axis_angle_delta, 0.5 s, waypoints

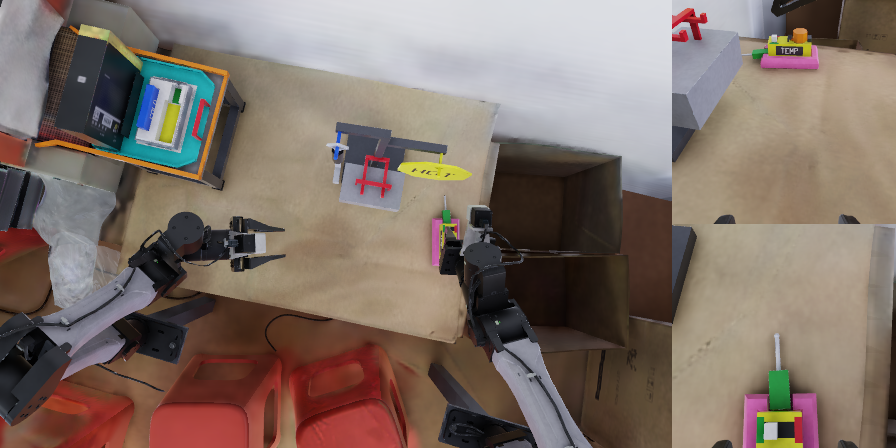R 394 -199 105, 64 18 -74, 25 -97 -2, 46. L 275 141 132, 30 -90 -31, -95 -31 0, 46. Camera 290 26 1010, 6 2 -100, 28 -96 0

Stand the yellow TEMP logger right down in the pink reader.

right position: -0.7 -0.5 -2.6; rotation: -0.69 0.70 0.20 2.6; gripper: 4.6
left position: 0.0 0.0 0.0; rotation: -0.71 -0.71 -0.06 0.1; gripper: 4.6
